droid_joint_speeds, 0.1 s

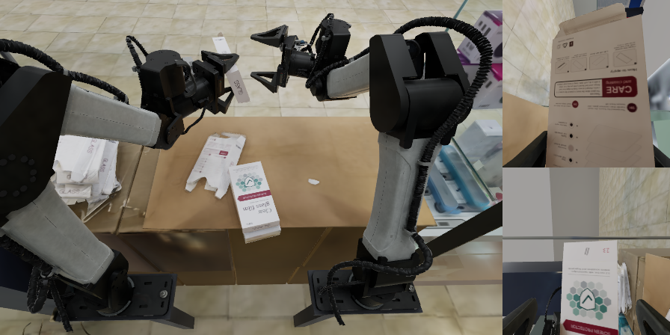R joints 6 122 76 43 -66 89, 497 -36 206, 31 95 -2, -2 -1 -100, 93. L joints -20 97 44 47 22 -87, 427 19 205, 74 -66 -8, 4 -7 100, 78. Camera -85 -5 555, 58 -3 -82, -2 -100 2

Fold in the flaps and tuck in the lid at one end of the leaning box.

[0.00, -0.02, -0.03, 0.01, 0.00, 0.00, 0.00, 0.00, 0.00, 0.00, 0.00, 0.00, 0.00, 0.19]
